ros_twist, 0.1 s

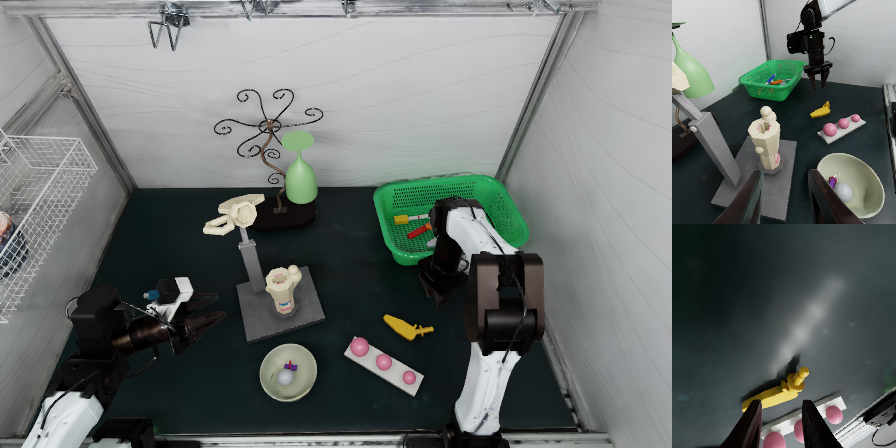R 314 -300 83, -20 2 -98, -85 -50 16, 32. L 214 160 225, 49 -85 -19, -87 -49 -5, 38. Camera -140 -65 878, 65 0 -76, -1 -100 0

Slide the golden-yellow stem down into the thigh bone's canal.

right_twist: {linear: {x: -0.052, y: 0.012, z: -0.040}, angular: {x: 0.11, y: 0.10, z: -0.59}}
right_gripper: {position: 0.031}
left_twist: {linear: {x: 0.000, y: 0.000, z: 0.000}, angular: {x: 0.00, y: 0.00, z: 0.00}}
left_gripper: {position: 0.039}
